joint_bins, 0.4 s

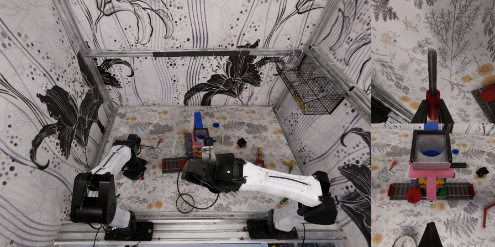R joints 75 90 90 -73 42 64, 193 -19 266, 71 4 -70, 6 -100 0, 0. L joints -2 85 53 -62 6 -65, 220 283 77, -7 -7 -100, 88 -48 -3, 14. Camera -129 58 897, 64 0 -77, -1 -100 -1

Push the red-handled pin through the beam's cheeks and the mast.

128 128 128 128 128 128 0 137 170 166 134 126 168 0
